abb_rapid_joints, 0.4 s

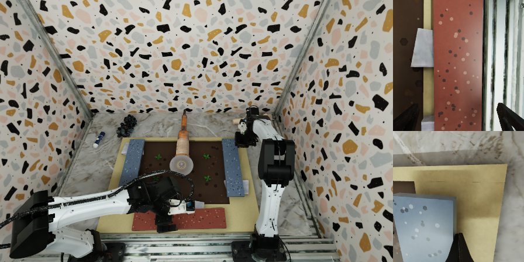R joints -4 125 100 -54 -13 0, 464 -294 62, 19 21 -96, -2 -98 -22, 0. L joints -64 82 52 -39 10 23, 112 9 101, 0 -41 -91, -100 -1 1, 94. Camera -125 -61 897, 64 -2 -77, -2 -100 1
T_ROB_R: MoveAbsJ [-3.7,125.2,99.6,-53.9,-13.0,0.1], vmax, fine, tool0;
T_ROB_R: g_MoveTo 0.0;
T_ROB_L: MoveAbsJ [-63.9,81.8,52.5,-38.8,10.3,23.5], vmax, fine, tool0;
T_ROB_L: g_MoveTo 93.8;

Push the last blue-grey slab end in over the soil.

T_ROB_R: MoveAbsJ [-4.0,125.1,99.5,-54.1,-14.0,-0.1], vmax, fine, tool0;
T_ROB_L: g_MoveTo 94.2;
